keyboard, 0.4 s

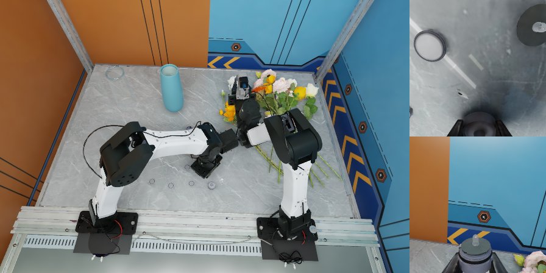R 149 658 643, -6 -16 99, 99 -11 4, 25. L 24 821 332, 0 100 1, 65 -1 76, 29. Camera 837, 2 86 51, 100 -2 0

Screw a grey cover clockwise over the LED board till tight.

R> x25 L> a2 r13 w1 q1 x13
